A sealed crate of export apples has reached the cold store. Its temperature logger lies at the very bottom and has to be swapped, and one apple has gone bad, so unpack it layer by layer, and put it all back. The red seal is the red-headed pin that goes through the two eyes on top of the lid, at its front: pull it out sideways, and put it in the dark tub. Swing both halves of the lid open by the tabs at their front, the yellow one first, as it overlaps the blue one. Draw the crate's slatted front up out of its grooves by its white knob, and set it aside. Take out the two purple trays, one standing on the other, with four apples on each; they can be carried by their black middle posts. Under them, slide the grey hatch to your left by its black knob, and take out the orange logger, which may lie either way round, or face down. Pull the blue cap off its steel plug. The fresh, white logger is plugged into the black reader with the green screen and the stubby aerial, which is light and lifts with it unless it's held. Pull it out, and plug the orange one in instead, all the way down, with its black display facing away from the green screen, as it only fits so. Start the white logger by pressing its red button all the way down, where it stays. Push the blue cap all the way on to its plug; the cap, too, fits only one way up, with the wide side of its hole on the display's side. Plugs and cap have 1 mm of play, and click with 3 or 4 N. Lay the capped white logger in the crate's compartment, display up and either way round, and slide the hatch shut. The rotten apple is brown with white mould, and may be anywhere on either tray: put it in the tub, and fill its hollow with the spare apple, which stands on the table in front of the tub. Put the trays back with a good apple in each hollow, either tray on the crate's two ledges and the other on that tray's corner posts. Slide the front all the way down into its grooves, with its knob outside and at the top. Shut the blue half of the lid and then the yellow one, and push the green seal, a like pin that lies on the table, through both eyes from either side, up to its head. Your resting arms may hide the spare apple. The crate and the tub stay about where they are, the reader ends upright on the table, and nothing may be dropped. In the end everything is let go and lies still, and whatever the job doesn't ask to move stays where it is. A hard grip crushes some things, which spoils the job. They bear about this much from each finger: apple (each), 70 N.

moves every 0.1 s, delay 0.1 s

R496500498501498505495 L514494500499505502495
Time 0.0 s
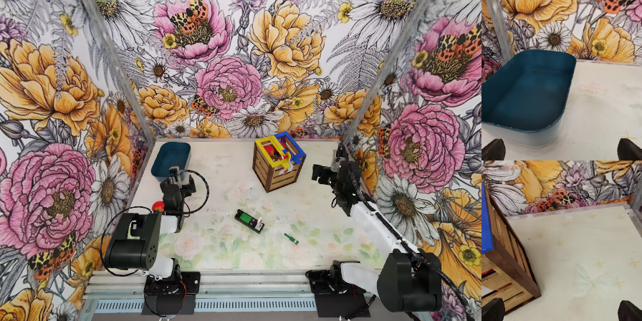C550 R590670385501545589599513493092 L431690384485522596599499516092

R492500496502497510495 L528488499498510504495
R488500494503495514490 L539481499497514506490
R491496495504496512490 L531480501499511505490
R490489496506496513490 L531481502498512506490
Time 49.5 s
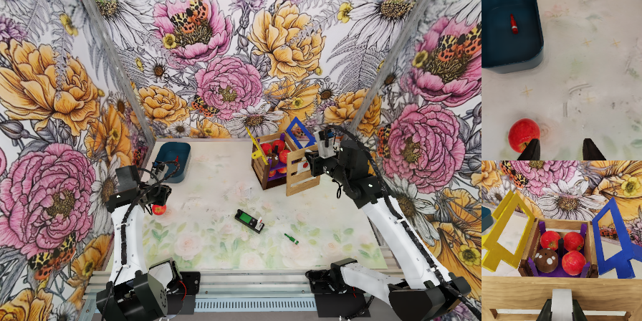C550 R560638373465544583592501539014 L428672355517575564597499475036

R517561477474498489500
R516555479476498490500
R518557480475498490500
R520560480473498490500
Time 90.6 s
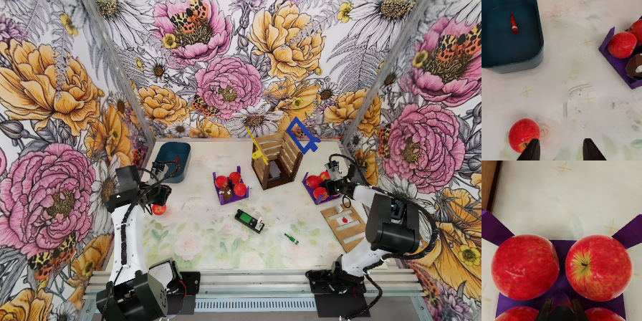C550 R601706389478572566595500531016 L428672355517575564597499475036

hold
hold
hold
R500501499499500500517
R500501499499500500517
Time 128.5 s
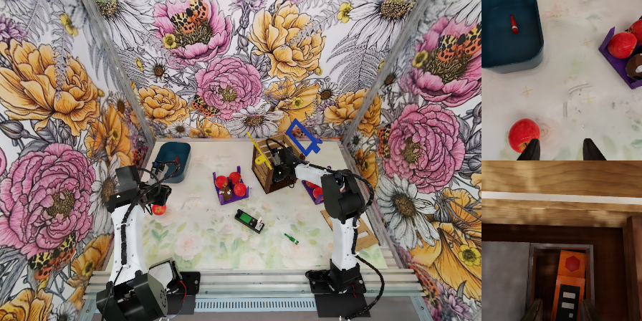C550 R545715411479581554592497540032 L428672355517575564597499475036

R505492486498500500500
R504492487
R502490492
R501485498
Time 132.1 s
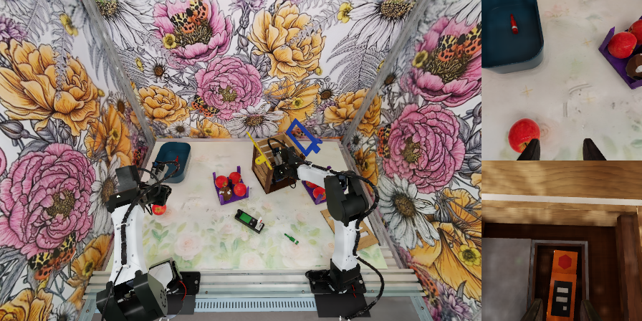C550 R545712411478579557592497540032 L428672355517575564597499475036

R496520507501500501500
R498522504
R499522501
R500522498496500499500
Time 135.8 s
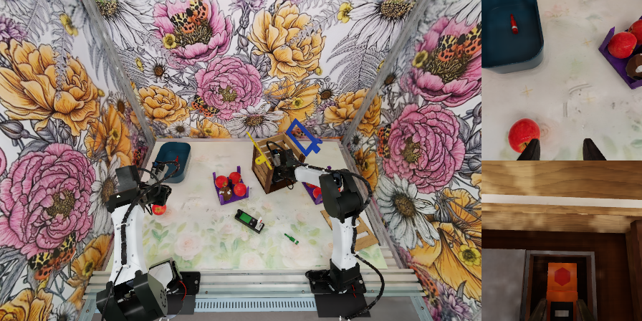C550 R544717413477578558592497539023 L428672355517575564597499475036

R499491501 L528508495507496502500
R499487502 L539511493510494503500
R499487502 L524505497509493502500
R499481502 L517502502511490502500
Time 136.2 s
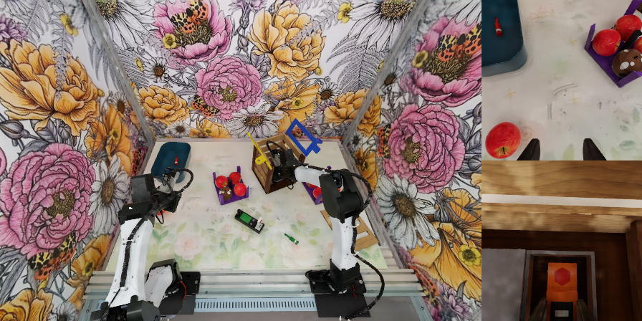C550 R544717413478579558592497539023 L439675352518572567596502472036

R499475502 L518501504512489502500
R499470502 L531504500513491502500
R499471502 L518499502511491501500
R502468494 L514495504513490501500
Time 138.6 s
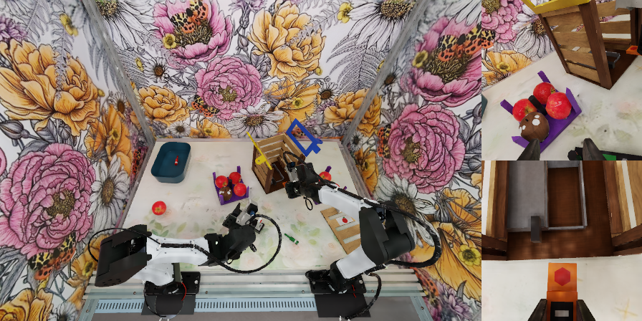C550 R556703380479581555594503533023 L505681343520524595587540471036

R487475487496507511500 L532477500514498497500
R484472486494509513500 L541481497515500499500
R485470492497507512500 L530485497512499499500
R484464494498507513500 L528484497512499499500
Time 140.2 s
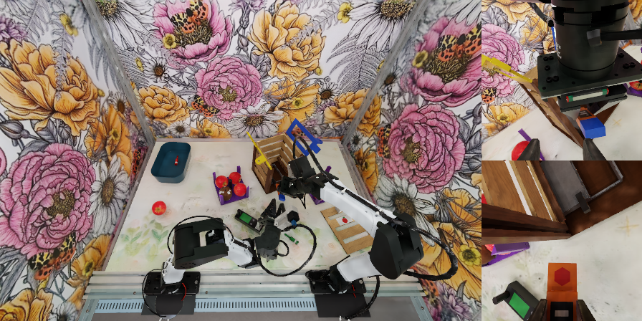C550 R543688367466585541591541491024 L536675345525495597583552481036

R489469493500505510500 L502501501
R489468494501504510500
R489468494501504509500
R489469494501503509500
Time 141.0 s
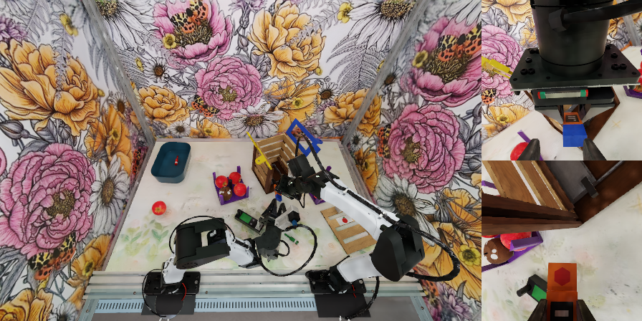C550 R539685365463585538586547480024 L537675345526494596584552481036

R495475498504499505500
R495474498505499505500
R495474499505498505500
R496478499505499504500
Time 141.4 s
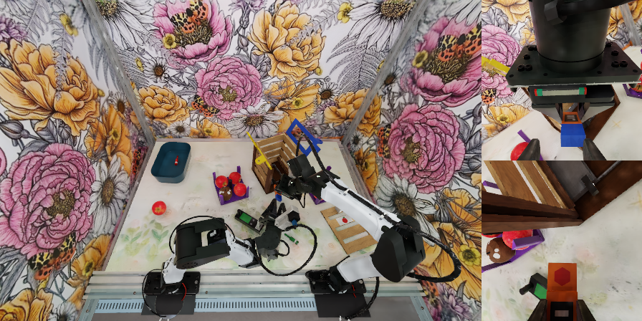C550 R539682364461583539585549479024 L537675346525494597584552481036

R497486500503499502500
R499497499
R500503499
R500504500
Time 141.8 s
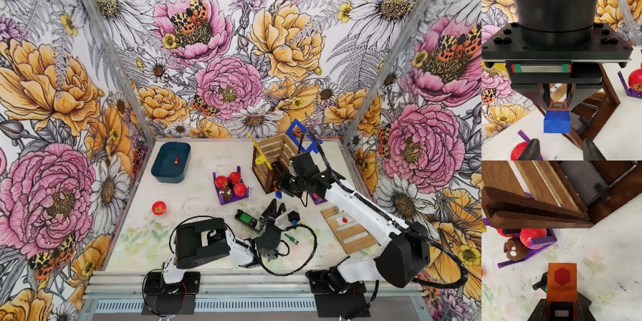C550 R538677364459581542584552482024 L537675346525494597584552481036

R500503500
R500503500
R500503500
R500503501
R500503501
R500503501
R500503501
R500502501
hold
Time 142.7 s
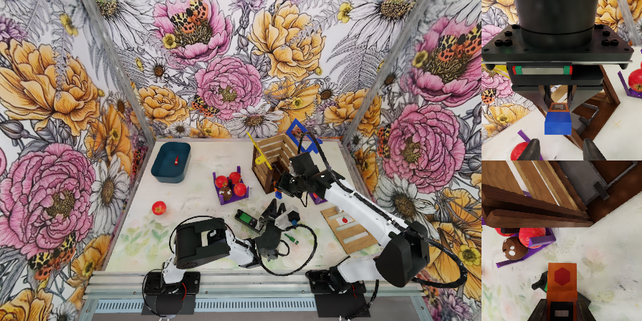C550 R538678364459581541584551481024 L537675346525494597584552481036

hold
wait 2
L501499506502501500500
L501498510504502500500
L501497512505502499500
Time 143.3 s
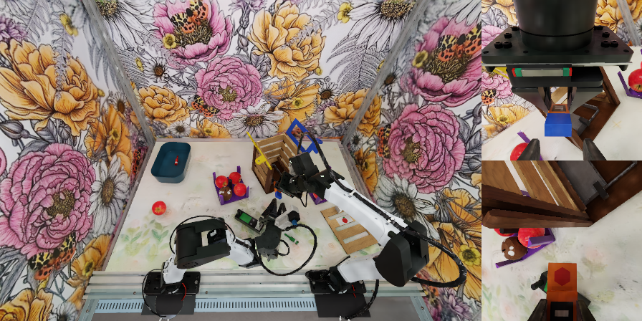C550 R538678364459582541584551481024 L537676347526493596583553481036

L501495507504502499500
L503493504503502498500
L504492504502502497500
L503493507501502497500
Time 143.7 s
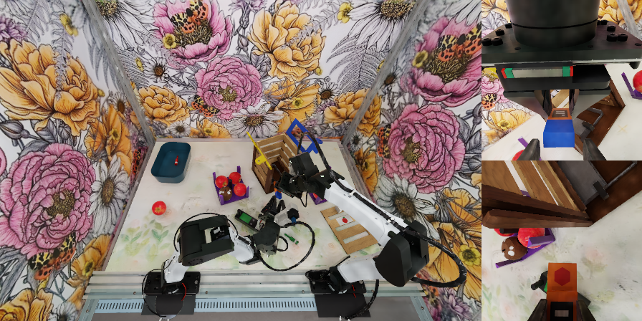C550 R538678364459582541584551481024 L537676349527491596582554482036

L502496509
L503497507
L503498504
L503500501
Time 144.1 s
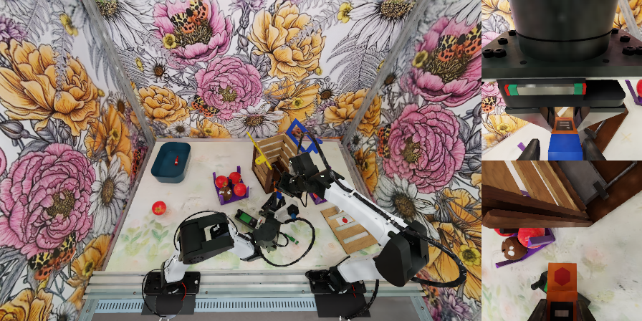C550 R538678364459582541584551481024 L538674352527489596583552482036

L502502499499501500495
L501502500499500500495
L501502500499500499490
L501501500499500499490
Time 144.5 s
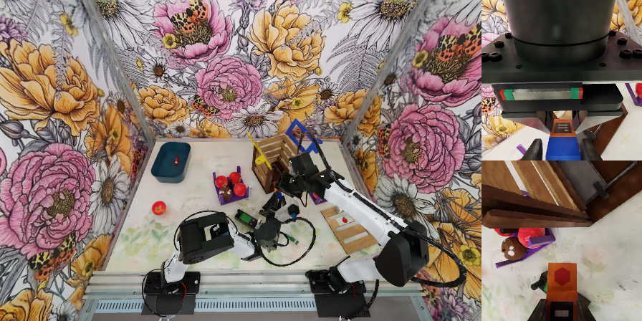C550 R538678364459582541584551481024 L538674352528490596583553482028

L500501499500500499490
L499501499500500500490
L499501499500500500495
L499501499500500500495
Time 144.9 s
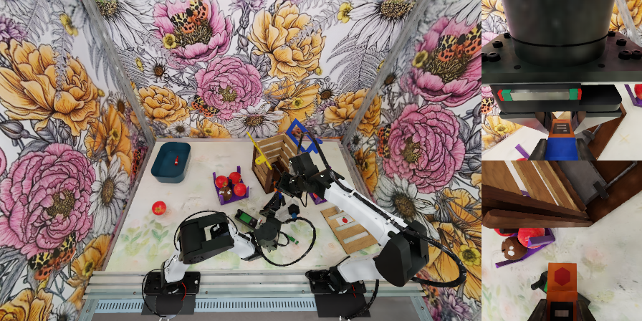C550 R538678364459582541584551481024 L538674352528490596583552481024

L499501499500500500495
L499501500500500500505
L499501499
L499501500
R500500502 L500500498
R501499504501501500500 L501499496500501499500
R501499505 L502498495
R501499506503501500500 L501497495
R500499508 L501497494
R500500509 L500497492
R499502510501500501500 L499497491
R499503511500499501500 L498497489500500500500
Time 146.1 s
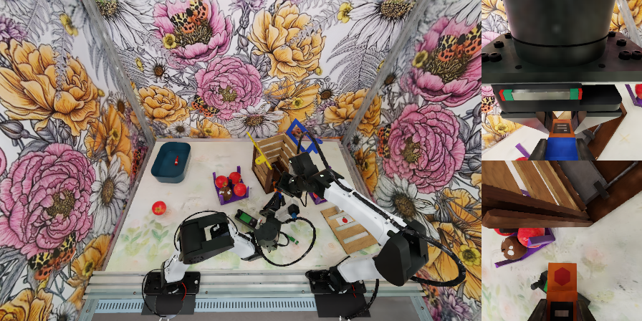C550 R538678364459582540584551482024 L538674352527490596583552482024

R500502511 L498496490
R500500508 L499495492
R499498504 L497494496
R499498503 L496494498
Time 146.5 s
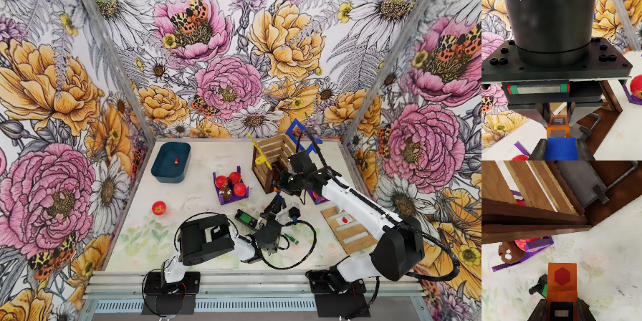C550 R538680366460582540584550482024 L538675350528491595583553481024

R499498502 L496494498
R499498502 L496493498
R500498502 L497493498
L498492498
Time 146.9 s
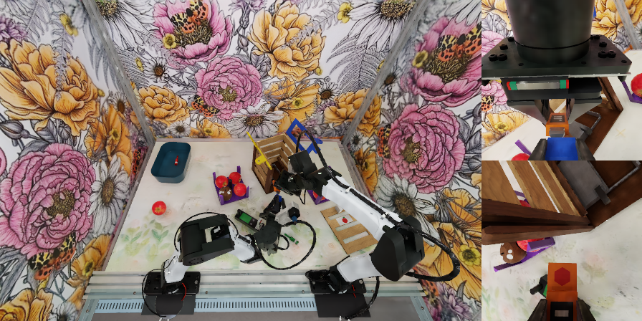C550 R538679367459582540584551482024 L538675350528491596583553481024

L498492498
L499494499
L499497500
hold
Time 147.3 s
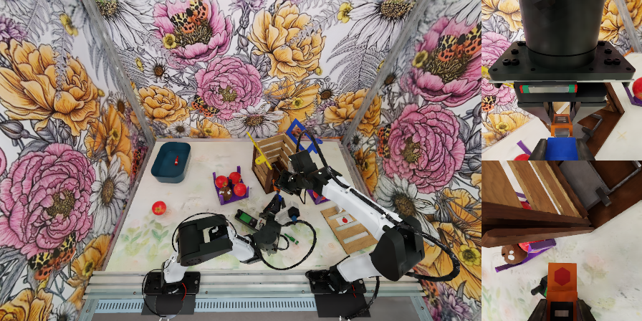C550 R538679367458581540584552482024 L537673350527490596584552481024

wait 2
L495505499500504507500
L490509498500508514500
L487512498500512519500
L490512499499514521500
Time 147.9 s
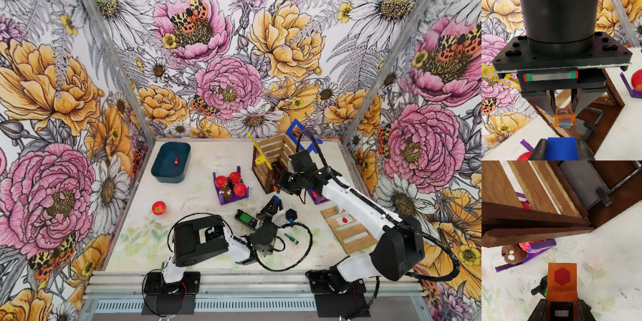C550 R538679367458581540584552482024 L535675348532492595579558478024

L491515500499515523500
L492519499499516525500
L492522497499517526500
L492524497498517527500
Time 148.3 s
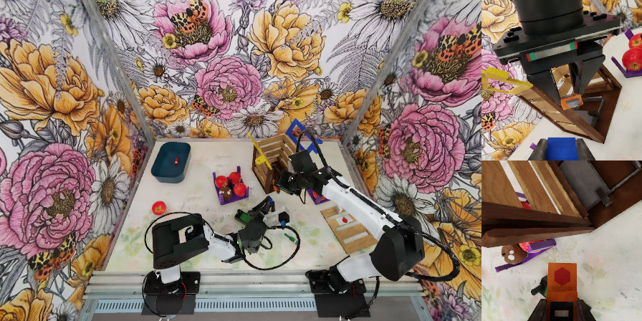C550 R538679367458581540584552482024 L529676348544500590563572469024

L492524497498517526500
L491524496498517526500
L490526495498517527500
L490527494497517527500
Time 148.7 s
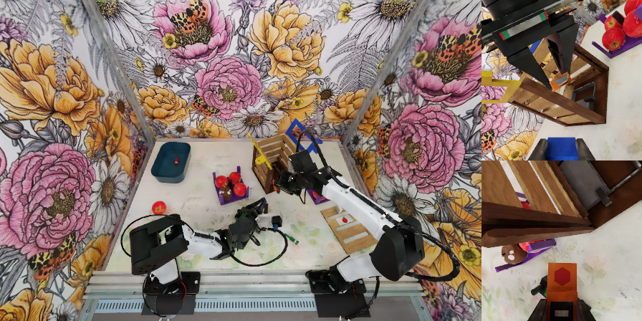C550 R538679367458581540584552482024 L523680347556513582537584461024

L489527494497517527500
L488528494497517527500
L486530493497517528500
L486531492497517528500
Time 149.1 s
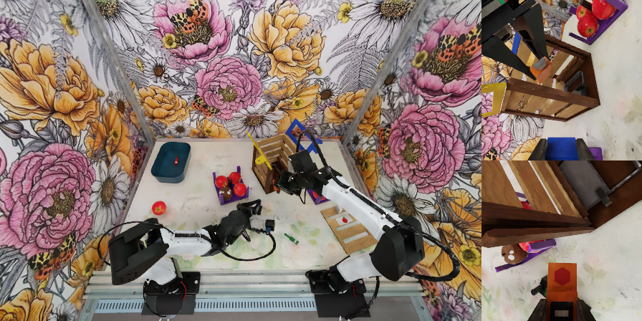C550 R538679367458581540584552482024 L519683347562527574512590458024

R500509487503497496500 L487530492496516526500
R501517475506494493500 L488529492496515524500
R502523467507493491500 L489525493496513521500
R502524463509491489500 L490520494497513519500
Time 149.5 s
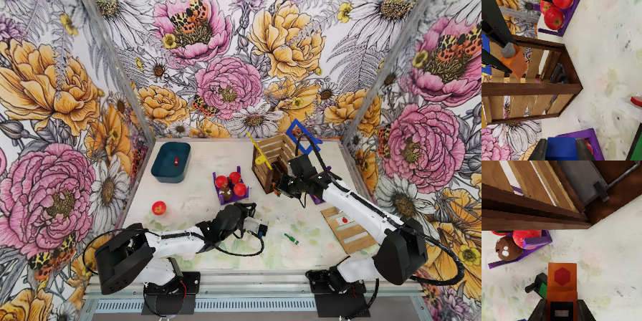C550 R538682362460582540586549486024 L514689346563541566488589456024

R502522467511492489500 L491515495497512518500
R503523470511492489500 L492510497498512516500
R503523470512494488500 L495515498498510514500
R503522470512495487500 L496522498498509512500
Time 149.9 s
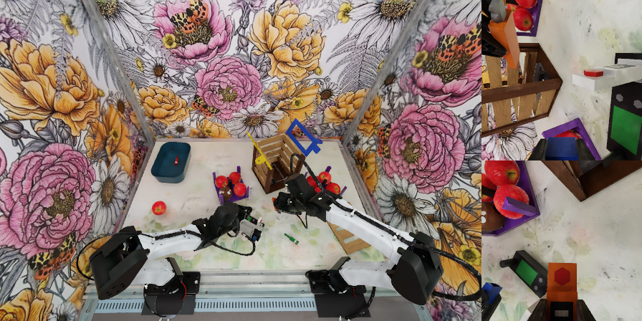C550 R537690349463583542591541500024 L510694344561553559469585457024

R503520472512496487500 L497526498498508510500
R503518472512499486500 L499522499498505507500
R504518471513502485500 L499516499497503504500
R505516475512504487500 L500510499498502502500
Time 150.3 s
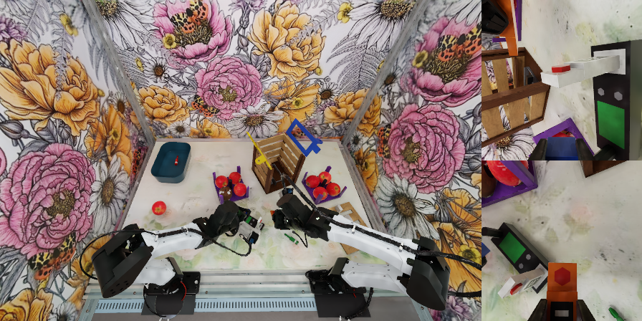C550 R535696337469583547595528514024 L509699344560558555459582459024

R508518476511507487500 L501507500
R510522476511509487500 L501507500
R511524477510510486500 L501507500
R514531478508511486500 L500506500
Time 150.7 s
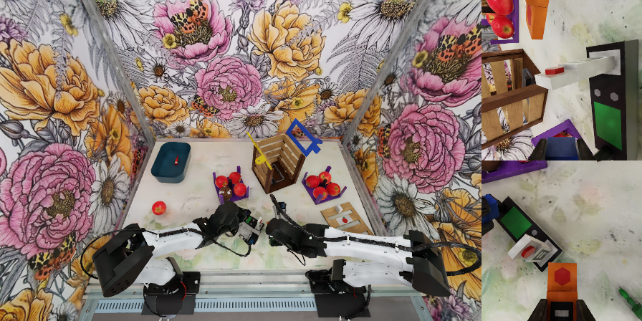C550 R531701325476580555597515520024 L509700343560559554457581460024

R516530485507512488500 L500503501
R516528488507512490500
R516525490506510491500
R516516495506509493500
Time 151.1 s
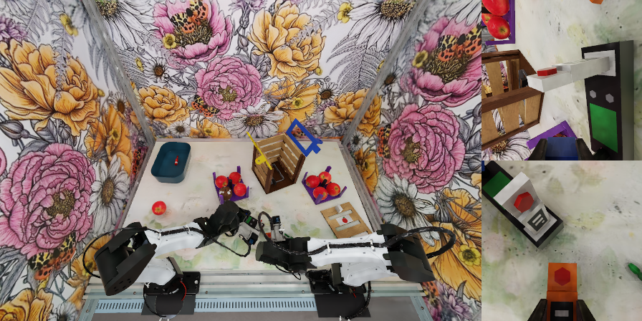C550 R530709319487580558599506514024 L509701343560560553457580459024

R516514500505507495500
R516514503505506495500
R516516503505504495500
R514516502504503495500
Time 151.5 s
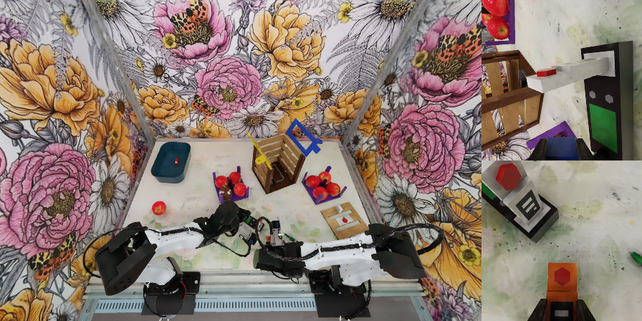C550 R531712318489580559599505511024 L509701343560560553457580459024

R513514502504502495500
R511513502504502496500
R512514501504502496500
R513513501504502495500
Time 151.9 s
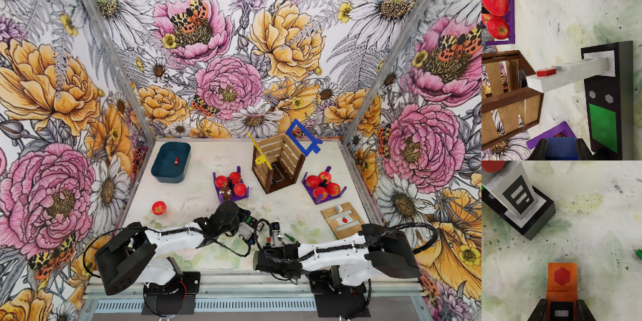C550 R531716318490580559599505510024 L509701343560560553457580459024

R512509502504502495500
R512506502504502495500
R513504503504502496500
R513504503504502495500
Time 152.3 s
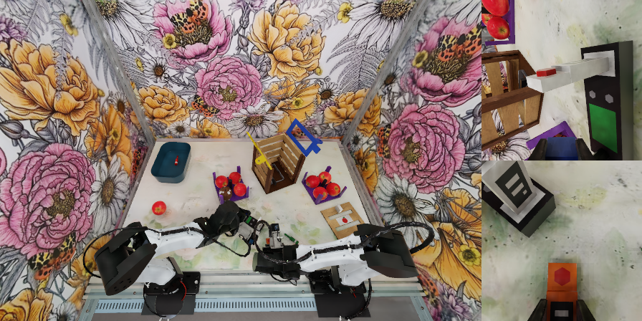C550 R531717318490580559599505510024 L509701343560560553457580459024

R514504503504502495500
R512504502504502495500
R510503501503501496500
R507501501502501497500
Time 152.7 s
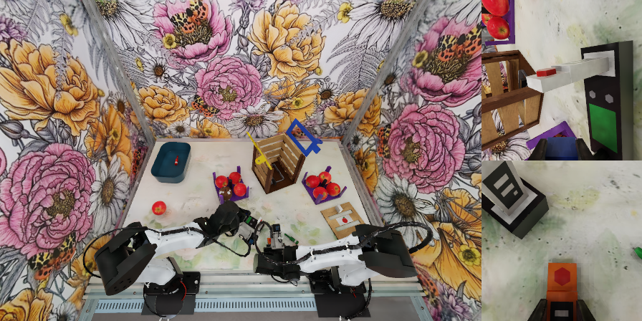C550 R533718318493578562600502509024 L509701343560560553457580459024

R505500501
R502500500
hold
hold
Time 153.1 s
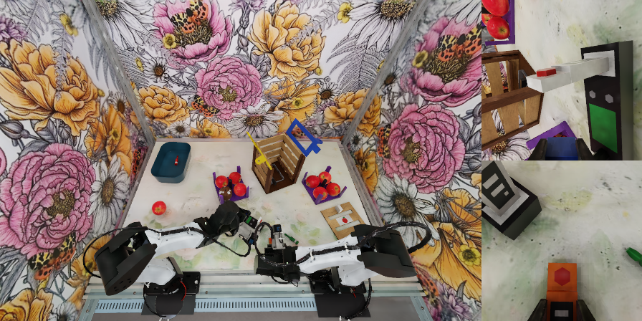C550 R534718319494577563600501508024 L509701343560560553457580459024

hold
hold
R499500500499499501514
R499500500499500501513
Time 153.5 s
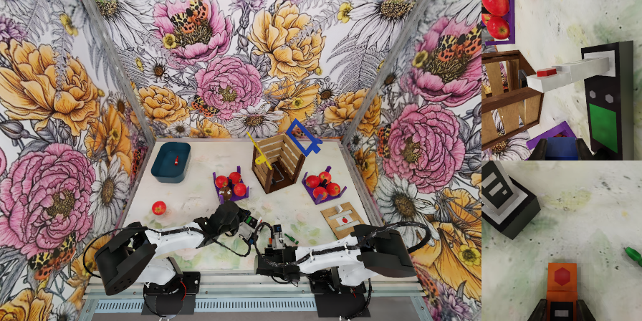C550 R534718318495577563600500508027 L509701344560560553457580459024

R499500500499500501509
hold
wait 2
R500482500498500502500
R501464501497500504500
